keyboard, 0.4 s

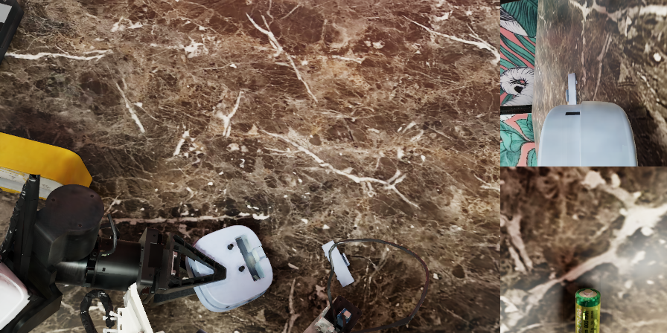R 43 722 -25, 11 98 16, 79 1 -62, 34. L -48 710 90, 94 33 -8, -34 93 -15, 38. Camera 754, 0 95 31, 100 0 0

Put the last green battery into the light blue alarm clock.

R> d1 f1 L> x16
